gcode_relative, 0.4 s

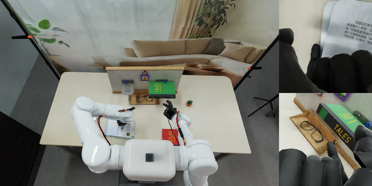R 434 -132 188, 94 30 17, -9 -24 97, 45, tips -15 -125 197, -12 -178 194, -20 -127 109, -5 -129 101, 11 -124 92. L 400 159 35, 71 -32 -63, -45 48 -75, 37, tips -29 113 191, -29 158 187, -34 122 110, -15 126 104, -3 128 97. Camera -146 24 1277, 52 2 -85, 1 -100 -2

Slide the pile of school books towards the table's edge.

T1 G91 G1 X-5.9 Y0.8 Z1.8 A1.7 B0.6 C3.9 S48.2
T2 G91 G1 X-10.7 Y4.0 Z-0.2 A-0.1 B0.0 C0.1 S40.2
